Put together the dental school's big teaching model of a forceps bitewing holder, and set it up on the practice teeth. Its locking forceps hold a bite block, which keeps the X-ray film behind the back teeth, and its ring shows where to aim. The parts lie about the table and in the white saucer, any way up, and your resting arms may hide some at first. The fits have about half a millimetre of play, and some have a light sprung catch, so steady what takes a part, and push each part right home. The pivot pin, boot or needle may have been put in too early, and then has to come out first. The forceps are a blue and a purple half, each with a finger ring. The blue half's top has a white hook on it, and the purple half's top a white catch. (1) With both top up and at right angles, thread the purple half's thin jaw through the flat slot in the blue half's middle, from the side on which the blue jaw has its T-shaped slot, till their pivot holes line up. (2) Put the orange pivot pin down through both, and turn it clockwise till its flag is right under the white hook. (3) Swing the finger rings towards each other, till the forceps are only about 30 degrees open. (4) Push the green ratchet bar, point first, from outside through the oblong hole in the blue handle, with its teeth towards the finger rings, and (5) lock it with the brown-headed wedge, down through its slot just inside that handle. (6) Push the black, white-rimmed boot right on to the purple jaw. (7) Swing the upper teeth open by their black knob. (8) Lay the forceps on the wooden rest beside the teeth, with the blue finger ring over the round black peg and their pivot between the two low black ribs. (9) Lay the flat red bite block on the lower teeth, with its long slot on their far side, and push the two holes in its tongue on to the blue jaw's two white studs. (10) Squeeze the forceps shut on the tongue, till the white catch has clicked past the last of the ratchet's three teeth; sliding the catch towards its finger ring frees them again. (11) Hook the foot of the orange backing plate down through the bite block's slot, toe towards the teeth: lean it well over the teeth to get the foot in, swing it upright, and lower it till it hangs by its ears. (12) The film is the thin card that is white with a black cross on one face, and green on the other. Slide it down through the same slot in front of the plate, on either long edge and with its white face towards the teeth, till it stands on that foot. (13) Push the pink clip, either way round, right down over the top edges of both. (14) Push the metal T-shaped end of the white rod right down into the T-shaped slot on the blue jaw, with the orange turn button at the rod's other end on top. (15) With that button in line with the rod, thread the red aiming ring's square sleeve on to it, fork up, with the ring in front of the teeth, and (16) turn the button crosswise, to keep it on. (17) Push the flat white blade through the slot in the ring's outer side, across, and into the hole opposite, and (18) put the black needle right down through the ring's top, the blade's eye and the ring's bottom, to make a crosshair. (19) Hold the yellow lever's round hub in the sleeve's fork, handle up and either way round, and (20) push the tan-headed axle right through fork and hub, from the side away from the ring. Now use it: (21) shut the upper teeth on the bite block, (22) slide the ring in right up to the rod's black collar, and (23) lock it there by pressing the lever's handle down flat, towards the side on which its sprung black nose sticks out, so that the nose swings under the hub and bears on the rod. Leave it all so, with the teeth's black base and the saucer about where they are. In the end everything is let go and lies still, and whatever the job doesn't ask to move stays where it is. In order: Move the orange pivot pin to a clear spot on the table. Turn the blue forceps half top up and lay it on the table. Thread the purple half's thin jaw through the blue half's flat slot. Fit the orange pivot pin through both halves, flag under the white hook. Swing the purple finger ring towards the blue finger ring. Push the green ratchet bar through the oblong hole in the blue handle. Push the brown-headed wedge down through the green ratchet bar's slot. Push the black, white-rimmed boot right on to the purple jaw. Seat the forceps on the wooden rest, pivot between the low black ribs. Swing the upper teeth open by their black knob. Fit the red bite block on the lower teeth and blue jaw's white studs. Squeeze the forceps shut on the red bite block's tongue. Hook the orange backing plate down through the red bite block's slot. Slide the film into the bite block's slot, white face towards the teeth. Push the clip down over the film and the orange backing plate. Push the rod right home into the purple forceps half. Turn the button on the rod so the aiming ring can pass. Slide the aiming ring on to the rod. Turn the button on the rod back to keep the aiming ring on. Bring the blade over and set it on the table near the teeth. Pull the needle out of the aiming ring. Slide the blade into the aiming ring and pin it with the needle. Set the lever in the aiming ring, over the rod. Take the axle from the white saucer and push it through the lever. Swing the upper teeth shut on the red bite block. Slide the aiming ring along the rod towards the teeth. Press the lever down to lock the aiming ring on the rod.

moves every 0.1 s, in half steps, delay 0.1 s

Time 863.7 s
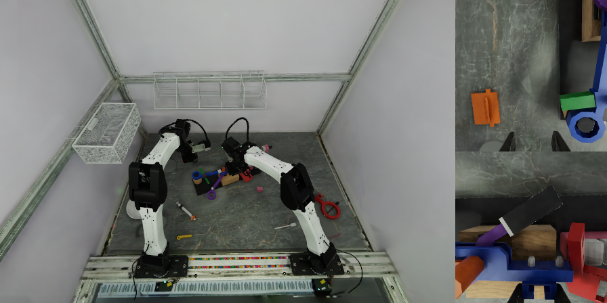C551 R513701380487596523592503538026 L456683392523594524529517406032

R514526493493502496490
R514526493494502494490
R514526493494500494490
R514526493493500496490
R514526493493502496490
R514526493493502496490
R514526493493500496490
R514526493493500496490
R514526493492502495490
R514526493492502495490
R514526493492500495490
R512518493492502497490
R507508493493502500490
R502498497494502501490
R499488502498502503490
R499490502
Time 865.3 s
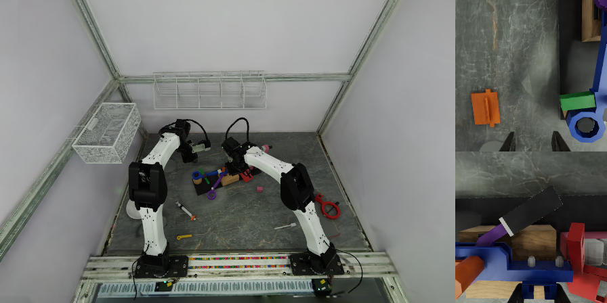C551 R513701380488597523592503538026 L456683392523594524529517406032

R500490500
R499490502
R499490502
R499490502
R499490502
R499490502
R501490503
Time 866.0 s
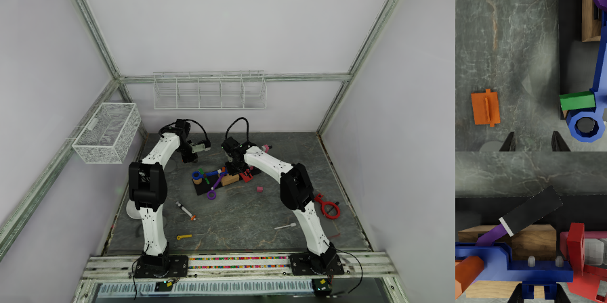C551 R513701380488597523592503538026 L456683392523594524529517406032

R501490503
R501490503
R501490503
R500490504
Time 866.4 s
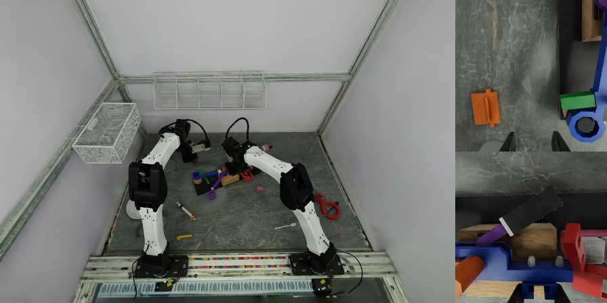C551 R513701380487597522593504537026 L456683392523594524529517406032

R500490504
R505498503500498500490
R509504501499498497490
R509506501
R511512502499498494490
R513516501497498493490
R513520501497498493490
R513522501497498493490
R512526500497498493490
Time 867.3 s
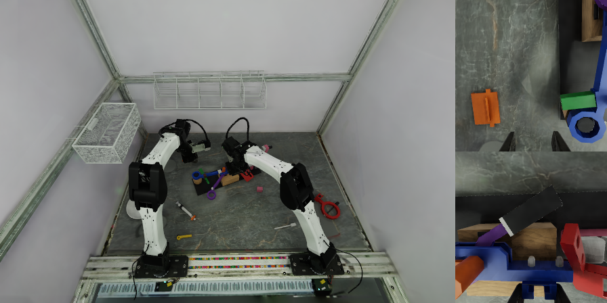C551 R513701379487597521593504537026 L456683392523594524529517406032

R513526499497498493490
R514528497497498493490
R514528497497498493490
R514528497497498493490
R514528497497498493490
R514528497497498493490
R514528497497498493490
R514528497497498493490
R514530497497498493490
R514528497497498493490
R514528497497498493490
R514528497497498493490
R514528497497498493490
R514528497497498493490
R514528497497498493490
R511520498496498495490
R507510497497498498490
R503500502499498502490
R500490504501498503490
R501490506
R501492506
R498492506
R498492506
